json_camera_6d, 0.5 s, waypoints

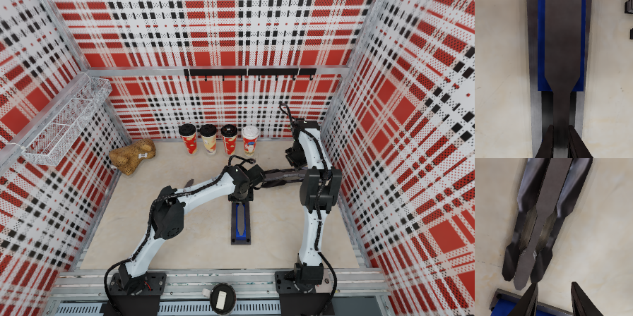R 265 42 928, 9 62 78, 46 67 -58, 34. L 15 176 902, 2 39 92, 100 -1 -1, 14. Camera 883, -1 -64 -76
{"right": {"position": [0.265, 0.042, 0.928], "rotation": [0.886, -0.408, 0.222, 0.455, 0.672, -0.584], "gripper": 0.034}, "left": {"position": [0.015, 0.176, 0.902], "rotation": [-0.004, -0.919, 0.393, 1.000, -0.011, -0.014], "gripper": 0.014}}

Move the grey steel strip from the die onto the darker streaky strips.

{"right": {"position": [0.232, 0.056, 0.918], "rotation": [0.815, -0.491, 0.308, 0.573, 0.606, -0.552], "gripper": 0.035}, "left": {"position": [0.002, 0.151, 0.873], "rotation": [0.010, -0.921, 0.389, 1.000, 0.002, -0.021], "gripper": 0.038}}
